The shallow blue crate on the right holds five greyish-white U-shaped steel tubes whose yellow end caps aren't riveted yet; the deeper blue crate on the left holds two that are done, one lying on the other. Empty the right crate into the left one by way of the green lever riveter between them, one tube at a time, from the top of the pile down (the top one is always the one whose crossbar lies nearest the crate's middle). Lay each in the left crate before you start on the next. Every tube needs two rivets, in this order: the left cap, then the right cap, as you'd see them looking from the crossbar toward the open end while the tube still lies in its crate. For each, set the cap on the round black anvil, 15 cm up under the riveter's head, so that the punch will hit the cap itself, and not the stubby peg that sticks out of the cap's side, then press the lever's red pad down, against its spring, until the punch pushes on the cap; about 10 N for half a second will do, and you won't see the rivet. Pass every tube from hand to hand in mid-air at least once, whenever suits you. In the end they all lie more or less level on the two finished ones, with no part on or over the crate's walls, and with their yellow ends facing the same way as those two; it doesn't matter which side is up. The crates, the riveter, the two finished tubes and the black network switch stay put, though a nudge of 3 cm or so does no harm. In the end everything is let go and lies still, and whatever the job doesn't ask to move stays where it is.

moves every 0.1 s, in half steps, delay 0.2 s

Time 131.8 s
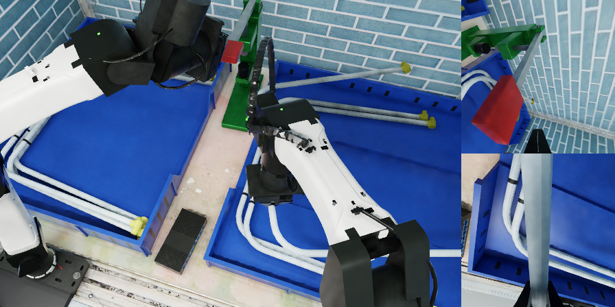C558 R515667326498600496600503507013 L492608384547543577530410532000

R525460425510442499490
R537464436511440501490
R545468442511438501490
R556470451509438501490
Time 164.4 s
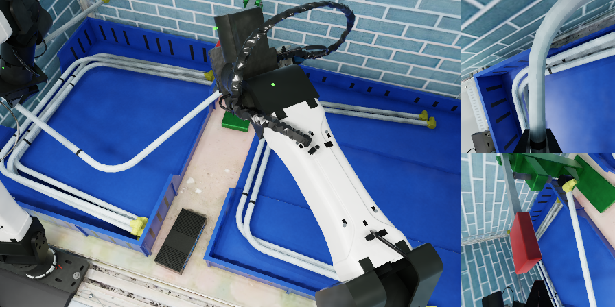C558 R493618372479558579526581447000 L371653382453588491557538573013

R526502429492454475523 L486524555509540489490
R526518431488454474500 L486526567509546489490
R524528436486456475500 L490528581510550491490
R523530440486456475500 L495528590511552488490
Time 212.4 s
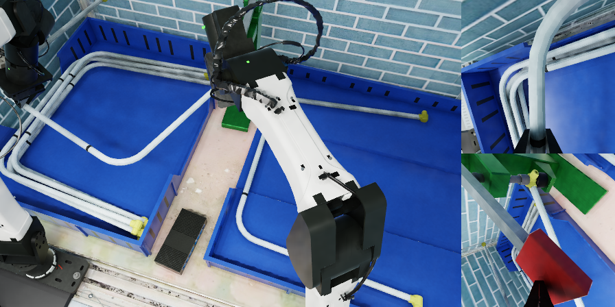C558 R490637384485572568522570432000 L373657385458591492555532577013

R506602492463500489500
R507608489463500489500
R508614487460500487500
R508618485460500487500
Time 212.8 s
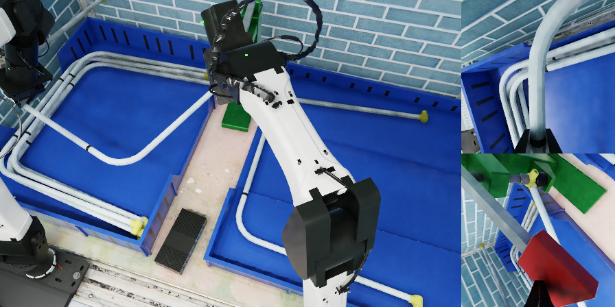C558 R489637385485573566522568430000 L373657385458591492555532577013

R508622485460500485500
R509622482460500487500
R509622482460500487500
R509622481462500487500
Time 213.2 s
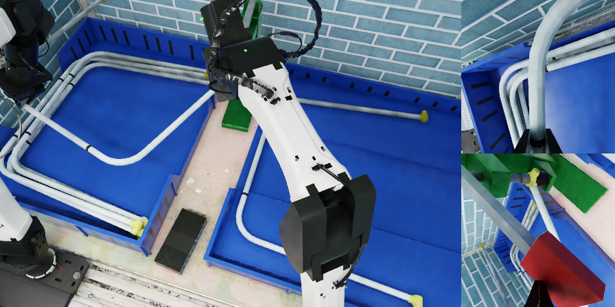C558 R489637386485574565522567429000 L373657385458591492555532577013

R509622481462500487500
R509622481462502487500
R510622480462502487500
R509622481462500487500
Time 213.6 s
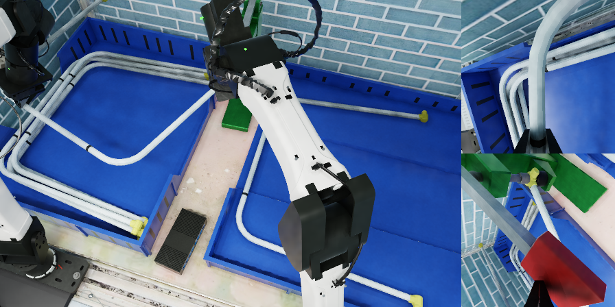C558 R489637386485574565522567429000 L373657385458591492555532577013

R509622481462500487500
R510610480467500487500
R512600477471500488500
R513572475482502491500
R514544472494502494500
R516514470503502495500
R518484469509502495500
R518464471513502496500
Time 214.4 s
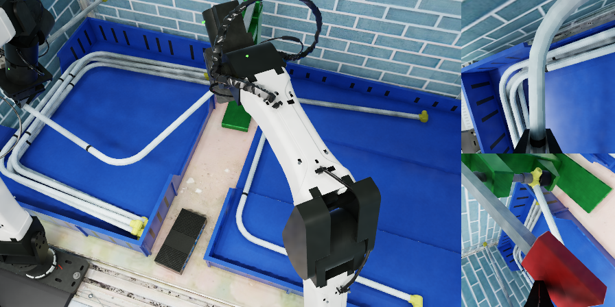C558 R489637386484571568520570432000 L373657385458591492555532577013

R514436477520502498500
R509406482532502501500
R505382490541502504500
R503366482545500505500 L501488502
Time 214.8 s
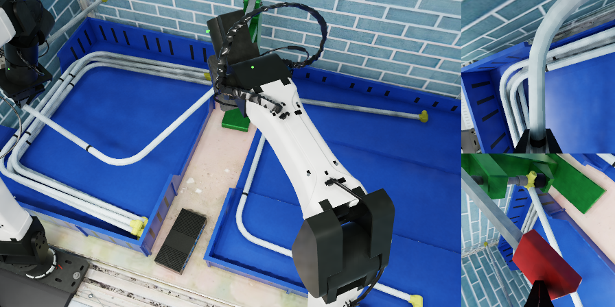C558 R491637383484571569520571432000 L373657385458591492555532577013

R499356475550498505500 L499476503
R496376474543498503500 L499474503
R495390458533490498500 L497484497
R495400443525482494500 L494498487
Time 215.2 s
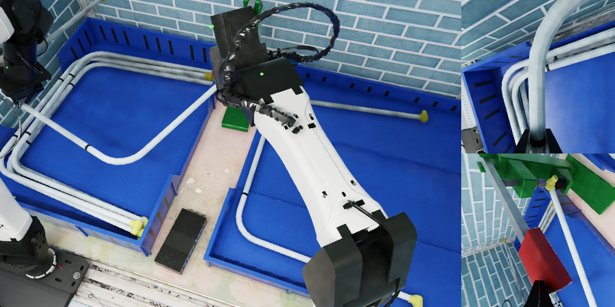C558 R492624380483560579518580443000 L373655385458591492555532577013

R499424431515470487500 L486502490499510498490
R503442422509462481500 L482504495499518496490
R508462424504456478534 L477506514501530496490
R513480427499454475534 L476508531503540495490
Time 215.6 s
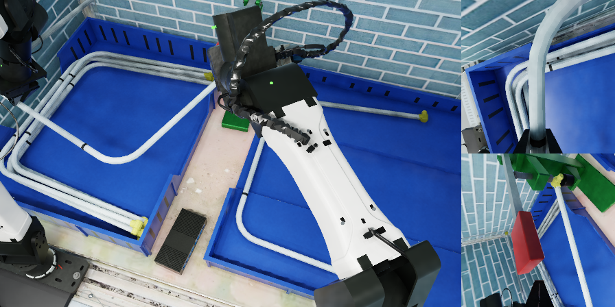C558 R492618374481557580524582447000 L372653384459591492554531578013

R520504437494454475522 L478514549503548495490
R522518443490454474500 L479516561501552497490
R519530448486456475500 L484520574501556497490
R519534452484456476500 L486524582501560497490
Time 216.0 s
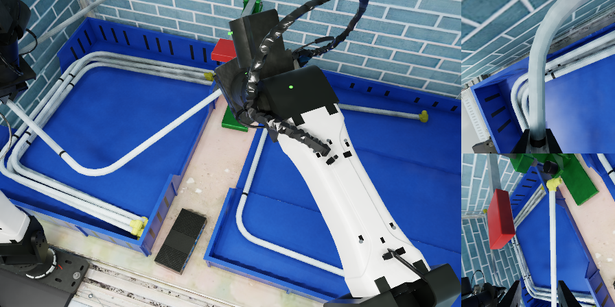C558 R496622363473568568546571447034 L367652385459591499566531568013

R507516468493466483500 L492524568501546497490
R507530477490468482500 L495528577499546498490
R507542481488468481500 L497534585499548496490
R507534487491474484500 L498534580499542496490
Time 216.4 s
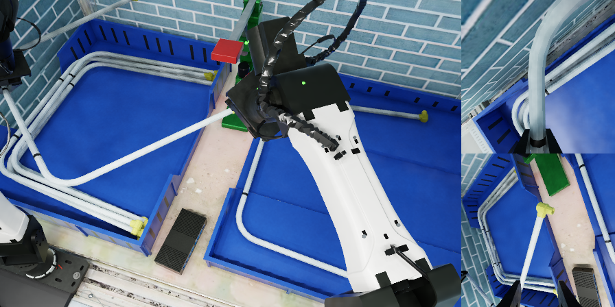C558 R500631356472580553562557447034 L364652392459591509580530552013

R510544486488474483500 L501532590501544496490
R510548486486474481500 L503528597503546497490
R510538491491476484500 L505526591505540496490
R510548493488474481500 L507530594505542496490
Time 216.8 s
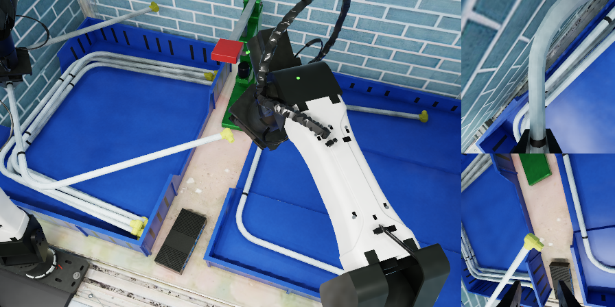C558 R503640353475588540573544448034 L363655400462592514588531535013

R514554491485474480500 L509534596505546496490
R513544494490476482500 L509530589505540496490
R515554493488476481500 L513532594505542496490
R517558495488474476500 L517534600505544494490
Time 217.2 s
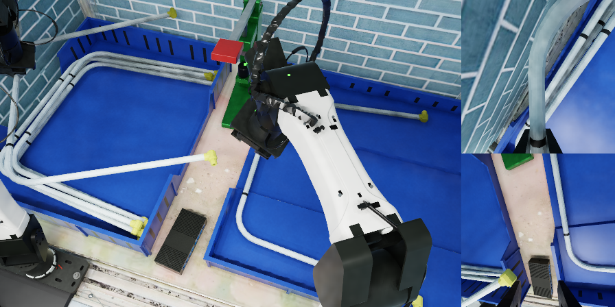C558 R504651350479594526582531451034 L364657410466592520594530518013

R515544500492478482500 L515532588505538494490
R513552500491478480500 L517536589505540494490
R510558499491478480500 L521540588505542494490
R507542502495482485500 L518532578505534496490
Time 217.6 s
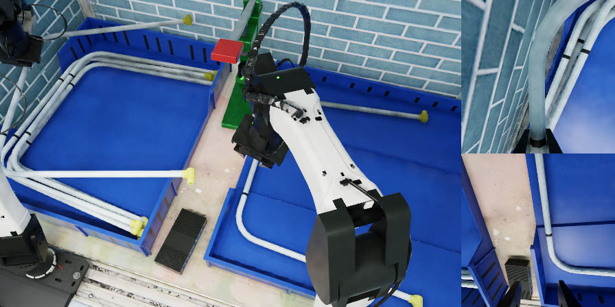C558 R507662348486598513588518457034 L365660420472592526596529502013

R506550506495484485500 L521536579505534496490
R499554511498482486500 L525538580505536496490
R496564514498484486500 L529538585507538496490
R490570516498484488500 L532542580506538498490
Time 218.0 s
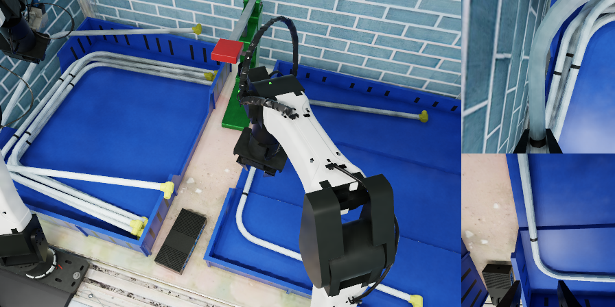C558 R509671347494600504592507461034 L367663428476593529595528488013

R489544518504488492500 L526536561506530498490
R486534523509490495500 L523532554506524498490
R487526525511492496500 L521526548506522498490
R484528524510494497500 L521526548506518498490
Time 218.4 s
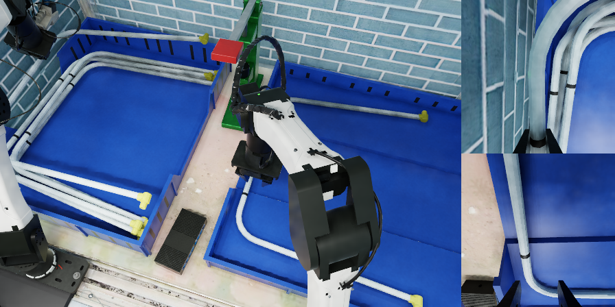C558 R509682347499600497594500465034 L368666435480593532593528477013

R486528521507494496500 L521526541506516498490
R486524521508494498500 L520526536505512496490
R488516521510496499500 L518524532505510496490
R488512521510496499500 L518522530505510496490
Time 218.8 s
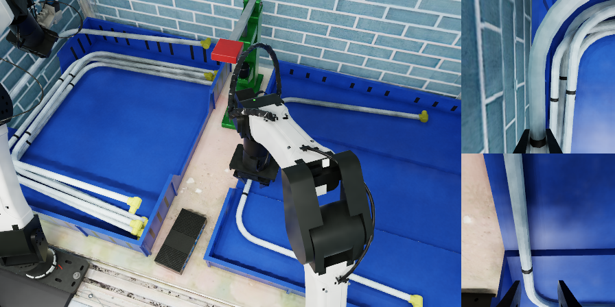C558 R508688348500600498594499466034 L369667437481592534592529472013

R490510520510496499500 L516522531505508496490
R488510521508496498500 L516522531506508498490
R489510518508496498500 L515520527504506499490
R488506516508496498500 L512512517504504499490
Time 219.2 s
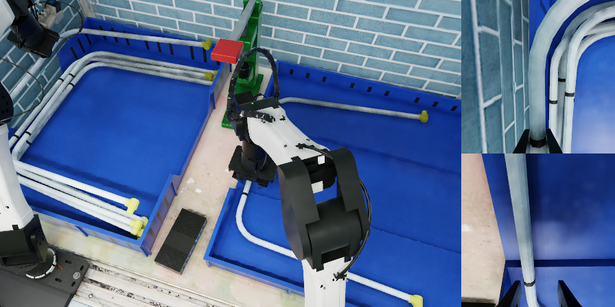C558 R508691349500600498594500466034 L369667438482592534591528471013

R489500518508496500500 L505502509
R490496516508496500500 L499494504
R492496513508496500500 L497496499
R492494513508496500500 L497496497
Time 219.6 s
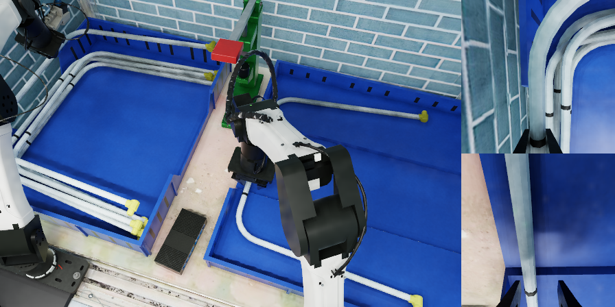C558 R507694350500600498594499467034 L372670441484592536591528469013

R493494511508496500500 L497496497
R493492511506496498500 L497496497
R493492511506496498500 L497498497
R493490511506496498500 L497496497
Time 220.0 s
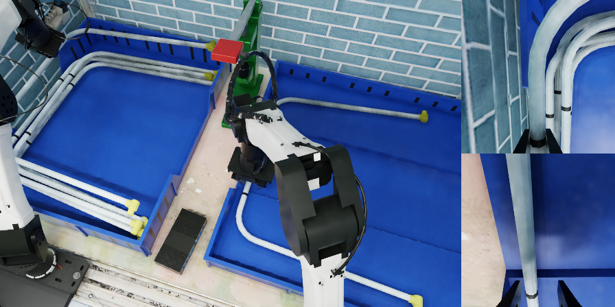C558 R507694351500600499594500467034 L372670442484592537591528469013

R493492511506498500500 L499496496
R495492512 L499496496
R497492511 L499498496
R498492507 L499498496
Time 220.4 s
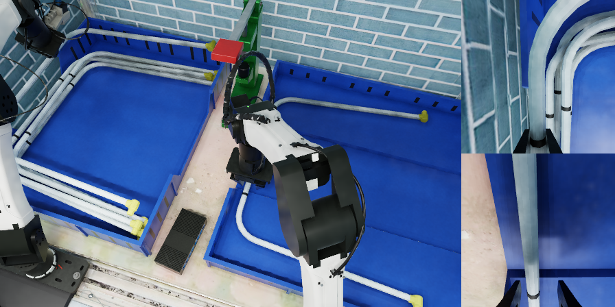C558 R506694351501600500595499468034 L372670442484592537591528469013

R499492504 L499498496
R501494502 L501498497
R501494502 L501498497
R501494502 L501498497
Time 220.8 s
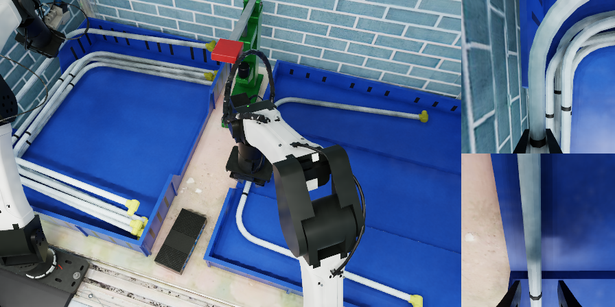C558 R506694352501600501595500468034 L372670441484592537591528469013

R500496500 L499498496
L499498496
L499496498
hold
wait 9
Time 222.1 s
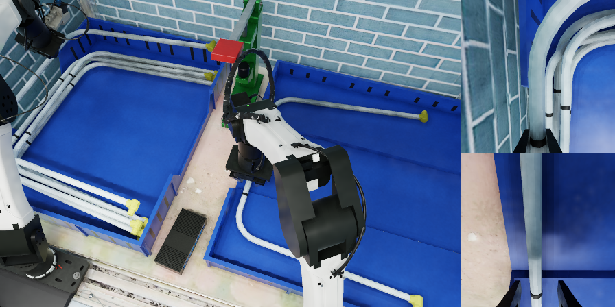C558 R506693352501600502595500468034 L372670441484592536591528469013

hold
L498508501
L498520501499502503490
L497544503
L495560506500502506490
L496552508500504506490
L495544512502504508490
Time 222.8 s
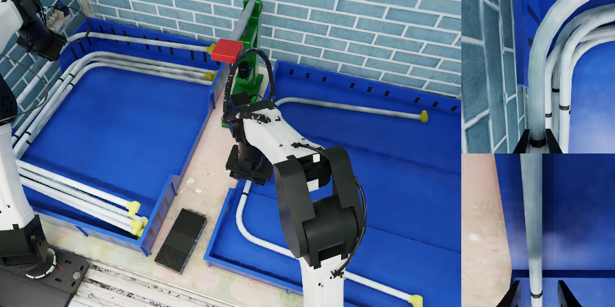C558 R506693352501600502595500468034 L372672441484592535591527469013

L495534518506504506490
L495542516504504505490
L497544509
L497540509
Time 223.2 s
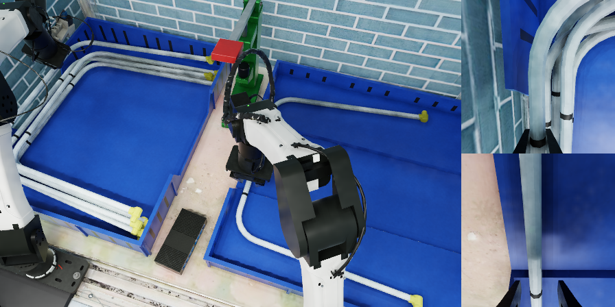C558 R506693352501600502595500468034 L371680440483592534590529468013

L497542509
L496542508
L496538508
L497542505
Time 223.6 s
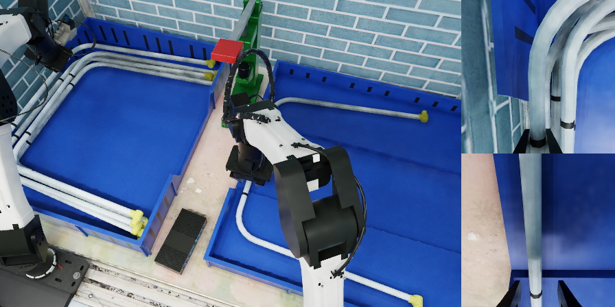C558 R506693352501600502595500468034 L371682441482592536590530468013

L497546503494504502490
L496548501494504502490
L498546501494504502490
L500546500494504500490
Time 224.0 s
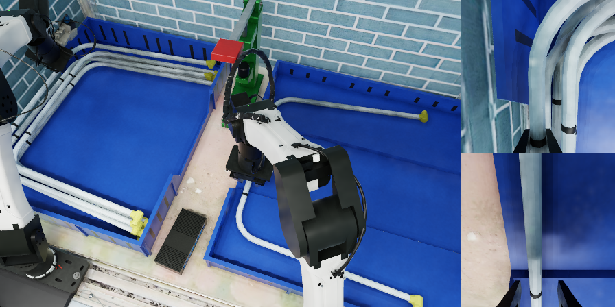C558 R506693352501600502595500468034 L371683442482591537590530469013

L500544500492504500490
L500544500494502500490
L501542502494504502490
L500542500494502500490
L499540498492502500490
